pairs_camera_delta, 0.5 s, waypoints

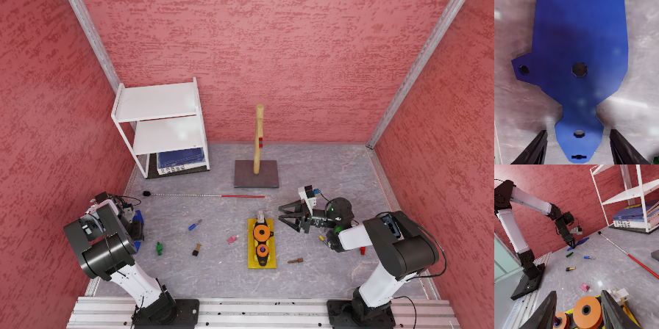R 119 165 813, -99 -11 9, 13 -44 89, 46. L -431 288 906, -2 63 78, 97 -17 16, 62. Camera 901, 1 -63 -77

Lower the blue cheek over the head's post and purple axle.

R: rotation rx=+0.1 ry=+0.0 rz=+0.0 grip=-1 | L: position x=+3 y=+3 z=+0 rotation rx=-0.3 ry=+0.6 rz=+0.1 grip=-27
